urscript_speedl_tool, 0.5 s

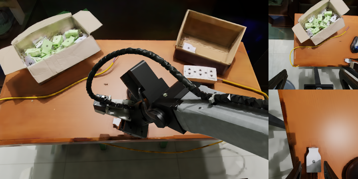R -22 519 164, -48 87 8, 18 1 98, 40. L -279 250 211, -1 89 45, 100 -1 5, 93. Camera 553, 2 89 46, 100 -2 0

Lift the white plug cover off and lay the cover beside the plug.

speedl(in_tool([-0.005, 0.001, 0.014, 0.00, 0.00, 0.00]), a=5) # right
rq_move(148) # right
speedl(in_tool([0.000, 0.000, 0.000, 0.00, 0.00, 0.00]), a=5) # left
rq_move(0) # left
